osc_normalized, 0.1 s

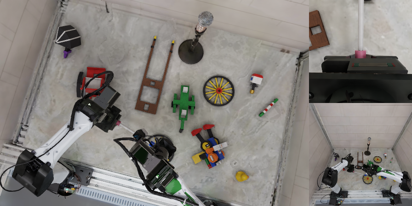R 224 -53 160, 47 -4 -88, -79 43 -44, 27. L 258 153 90, -7 -28 -96, -95 30 -1, 19. Camera 236 -15 1139, 13 3 -99, 24 -97 0

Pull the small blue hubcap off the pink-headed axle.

[0.010, 0.025, -0.034, 0.148, 0.061, 0.022, 0.39, -0.026, 0.108, -0.005, -0.002, 0.008, 0.082, 0.86]
